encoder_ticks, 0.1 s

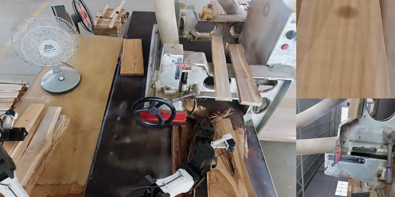R joints -45 87 47 46 -38 90, 384 -418 310, 99 -12 10, 9 -8 -99, 90. L joints 43 121 93 -32 21 34, 417 488 95, 58 6 -81, 7 -100 -3, 80. Camera -157 -225 1019, 68 5 -73, 7 -100 0
1534,3039,2588,2575,1611,3069,90,2540,3425,3106,1681,2284,2434,80

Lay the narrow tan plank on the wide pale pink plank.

1502,3101,2669,2483,1571,3074,90,2552,3467,3125,1710,2342,2449,59
